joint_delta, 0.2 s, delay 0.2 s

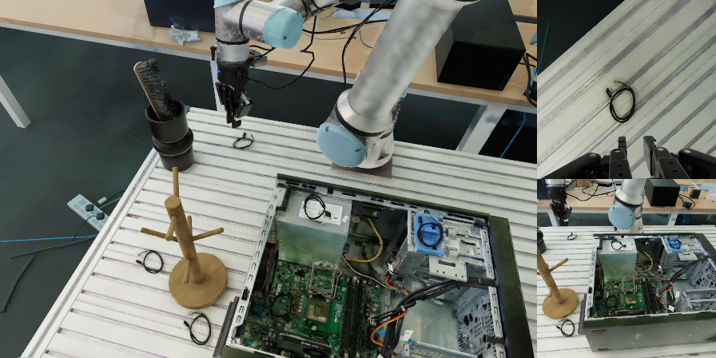R joints -20 -104 140 -124 -80 -71, 62 -345 101, 16 -2 -99, 63 77 9, 21. Camera 752 -74 742, -62 -16 -77, -25 97 0

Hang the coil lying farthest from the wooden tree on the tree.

R547546577353412580499
